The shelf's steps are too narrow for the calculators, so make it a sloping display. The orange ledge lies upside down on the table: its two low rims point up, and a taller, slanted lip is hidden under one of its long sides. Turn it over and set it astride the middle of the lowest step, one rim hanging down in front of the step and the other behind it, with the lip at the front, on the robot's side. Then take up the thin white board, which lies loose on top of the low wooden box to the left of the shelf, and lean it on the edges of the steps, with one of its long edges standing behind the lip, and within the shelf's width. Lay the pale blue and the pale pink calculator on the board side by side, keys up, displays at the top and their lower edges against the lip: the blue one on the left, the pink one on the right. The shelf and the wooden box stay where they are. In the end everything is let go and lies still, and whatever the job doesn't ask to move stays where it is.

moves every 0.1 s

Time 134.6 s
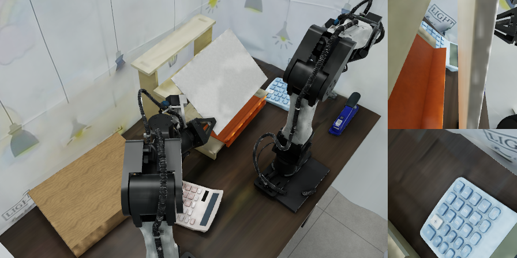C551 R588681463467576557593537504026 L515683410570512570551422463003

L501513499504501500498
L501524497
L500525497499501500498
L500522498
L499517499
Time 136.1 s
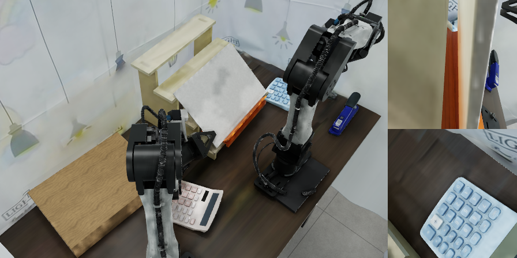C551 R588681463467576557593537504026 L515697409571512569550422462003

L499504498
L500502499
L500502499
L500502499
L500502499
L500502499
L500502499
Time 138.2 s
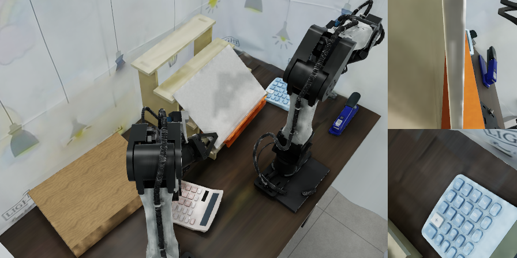C551 R588683462467576556591541498041 L516698408573513568549421462014

R513531476484526514500 L489515492489493505500
R516538472483528514500 L484512487487491506500
R517539473484529514500 L480509483486489507500
R512538479486524512500 L481496480490491505500
R508537484487520510500 L484484477495494503500
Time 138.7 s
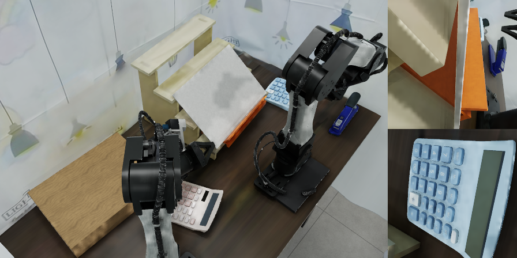C551 R591697451468581550575554461041 L513698400569523569553420473014

R504531490490513507500 L473466482504495501500
R503525493493509505500 L462453485511496500500
R505515497496506501500 L443458496513495499500
R506509499498504499500 L434468501511495499500
R507505500499503498500 L428481507508495499500
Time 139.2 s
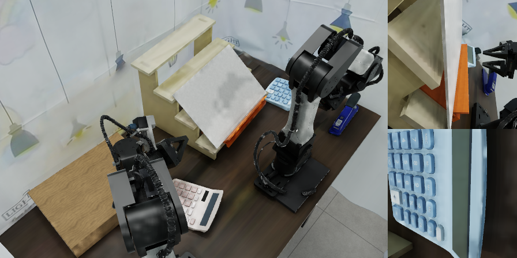C551 R590703449466582547567556452041 L492685396562513578554421470014

R506505500 L425480513509496500500
R505505499 L428481514510497501500
R505505499 L431481512510497502500
R504504499 L443483510510498503500
R503502500 L451483509508498504500
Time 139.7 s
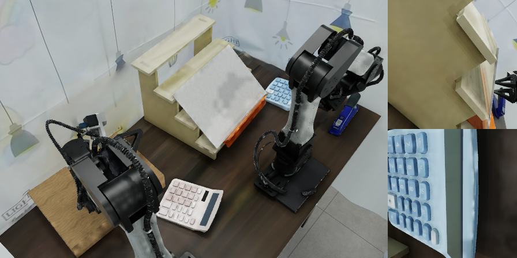C551 R591704449468582547567555450041 L464683401556505583554422469014

R502502500 L465485507506498504500
L473486506505498503500
L483490505503498502500
L488493505502498502500
L490491505502498502500
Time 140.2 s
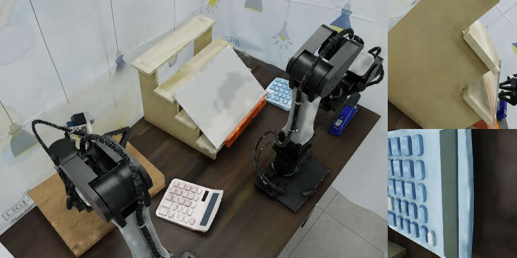C551 R592704449468583547567554450041 L458682401556503583554423466014

L490491505502498502500
L489491506502497503500
L489491506502497502500
L490493505502497502500
L493497503
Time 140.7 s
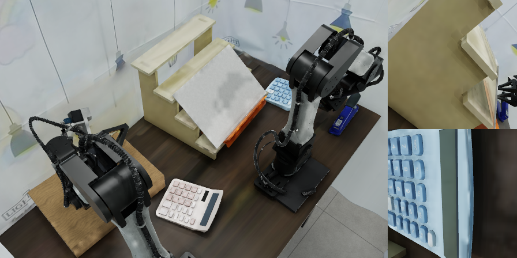C551 R592704449468583547567554450041 L456680402556503583556425465014

L496499502
L497500502
L498500502
L498500501
hold
hold
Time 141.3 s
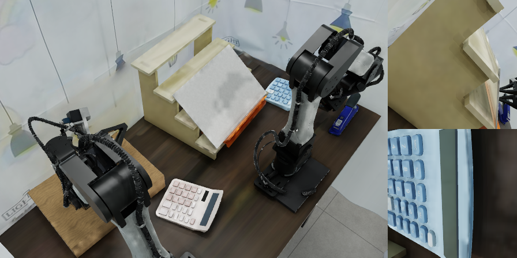C551 R592704449468583547567554450041 L456679402555503584556425465014

hold
hold
R501505507501501499500
R503510513502502498500
R499516517502501499500
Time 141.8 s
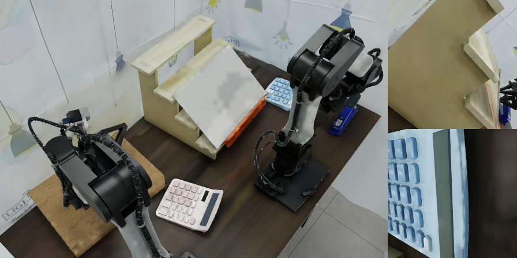C551 R592707449469583547566554448041 L455679402555503584556425465014

R497517518
R493517517
R493516516502500499500
R493514513502499500500
R494512510501499500500
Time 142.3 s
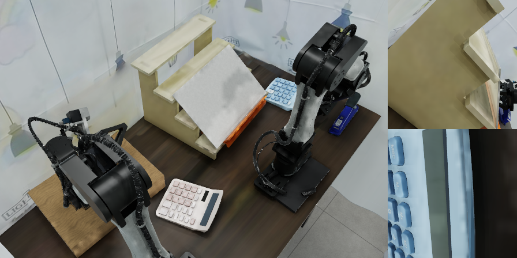C551 R588714453467582546566555448041 L455679402555503584556425465014

R497506508
R498501507
R500499507
R500499506
R499499505
